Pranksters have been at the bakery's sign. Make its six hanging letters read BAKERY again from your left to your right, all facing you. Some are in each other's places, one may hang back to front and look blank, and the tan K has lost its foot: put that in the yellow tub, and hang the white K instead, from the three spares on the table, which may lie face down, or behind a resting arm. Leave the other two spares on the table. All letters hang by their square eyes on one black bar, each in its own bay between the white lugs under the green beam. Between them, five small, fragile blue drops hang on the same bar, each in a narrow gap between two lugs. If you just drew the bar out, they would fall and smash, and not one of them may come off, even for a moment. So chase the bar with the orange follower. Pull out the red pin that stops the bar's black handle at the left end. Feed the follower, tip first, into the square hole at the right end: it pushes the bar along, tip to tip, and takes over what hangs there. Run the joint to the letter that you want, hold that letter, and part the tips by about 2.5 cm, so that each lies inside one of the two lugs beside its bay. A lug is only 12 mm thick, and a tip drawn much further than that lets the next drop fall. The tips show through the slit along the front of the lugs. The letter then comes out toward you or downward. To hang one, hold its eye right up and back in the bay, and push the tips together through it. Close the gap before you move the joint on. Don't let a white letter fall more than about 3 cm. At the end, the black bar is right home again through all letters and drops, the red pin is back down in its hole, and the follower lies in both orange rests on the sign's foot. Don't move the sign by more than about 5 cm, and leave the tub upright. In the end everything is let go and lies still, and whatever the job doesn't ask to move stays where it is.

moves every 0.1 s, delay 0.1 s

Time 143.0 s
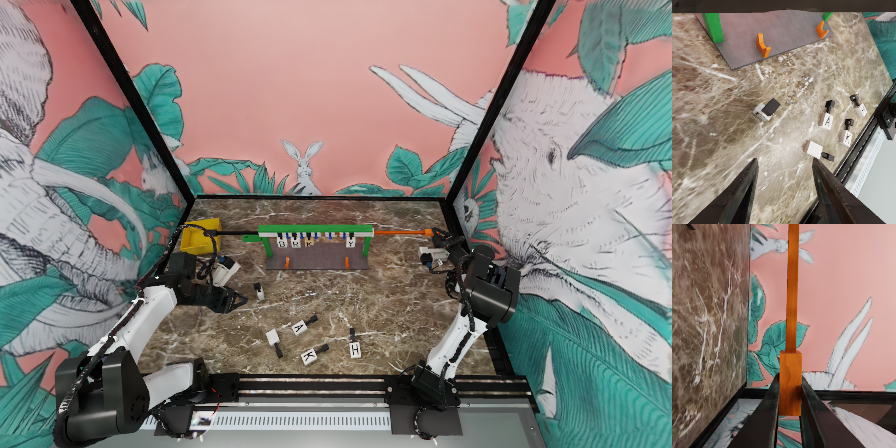C551 R587687393458500591498400499018 L427696337564572527572458445057

L501503508531517493500
L501504511532517494500
L501505512532516495500
L500508513533515496500
L500508514534514497500
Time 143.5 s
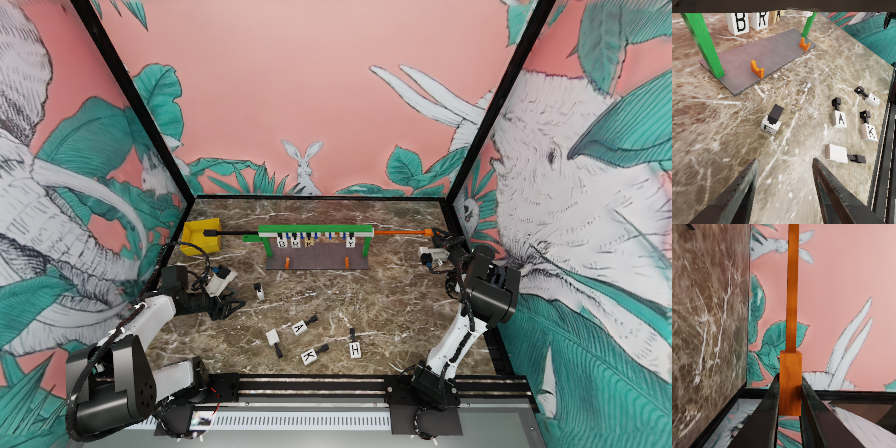C551 R587687393458500591498400499018 L425702340573557539559477422057

L500508516533512498500
L500507517533511498500
L500505517530510498500
L499504516527509498500
L504505513520509498500
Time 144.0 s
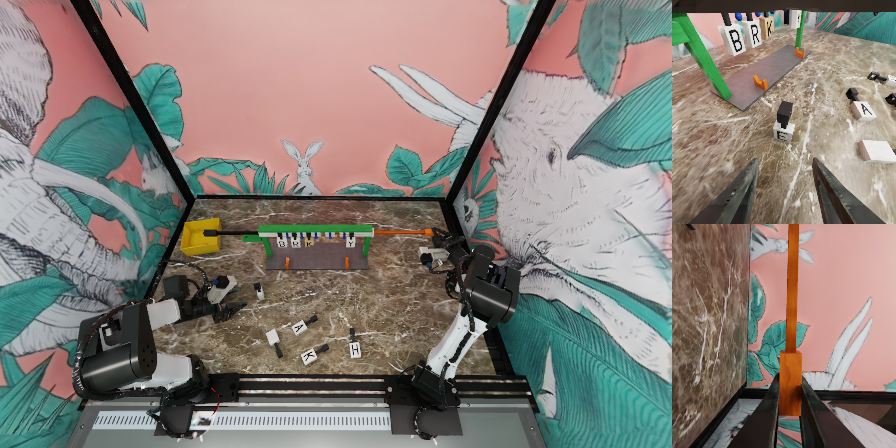C551 R587687393458500591498400499018 L424708344577544546552498414057

L508506509514509497500
L510507506508509496500
L509504503506508496500
L509502502504507496500
L509500503503506496500
